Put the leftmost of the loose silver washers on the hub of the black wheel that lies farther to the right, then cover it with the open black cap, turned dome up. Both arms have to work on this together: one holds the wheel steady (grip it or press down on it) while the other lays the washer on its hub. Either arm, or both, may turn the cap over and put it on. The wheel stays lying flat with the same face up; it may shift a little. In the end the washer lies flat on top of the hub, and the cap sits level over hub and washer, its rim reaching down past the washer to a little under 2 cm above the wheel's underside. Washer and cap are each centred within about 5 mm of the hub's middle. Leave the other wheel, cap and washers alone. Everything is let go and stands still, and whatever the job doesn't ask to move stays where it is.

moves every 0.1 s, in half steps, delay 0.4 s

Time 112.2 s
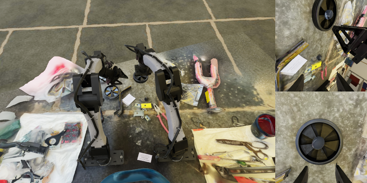C557 R507706418495596527599500517042 L481696399570569516565428523050

R496502502
R496502502
R498502502
R498502502
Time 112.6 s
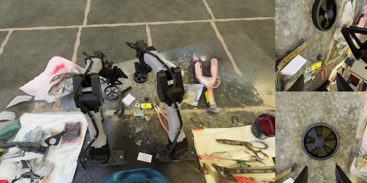C557 R507702419494595530599501517042 L481696399570569516565428523050

hold
hold
hold
hold
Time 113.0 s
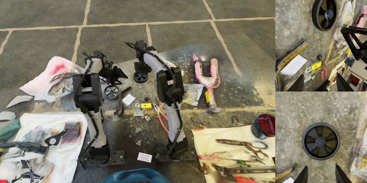C557 R506702419494595530599501517042 L481696399570569516565428523050

hold
hold
hold
hold
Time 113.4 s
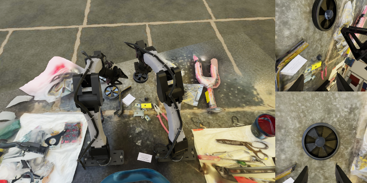C557 R506702419494595530599501517042 L481696399570569516565428523050

hold
hold
hold
hold
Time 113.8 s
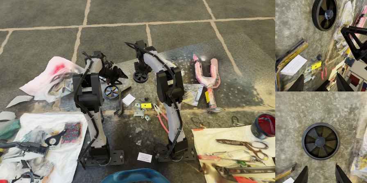C557 R506702419494595530599501517042 L481696399570569516565428523050

hold
R500504500
hold
R500504500
done
